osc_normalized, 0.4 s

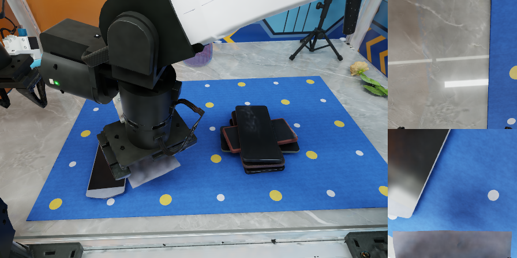R 136 101 87, 22 17 -96, 52 -86 -4, 78. L 285 371 107, 8 -1 -100, -7 -100 0, 77. Camera -108 26 392, 72 0 -70, -3 -100 -3

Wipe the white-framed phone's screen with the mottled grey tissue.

[-0.058, 0.281, 0.000, 0.008, 0.001, -0.064, -0.43, 0.000, 0.000, 0.000, 0.000, 0.000, 0.000, -0.62]
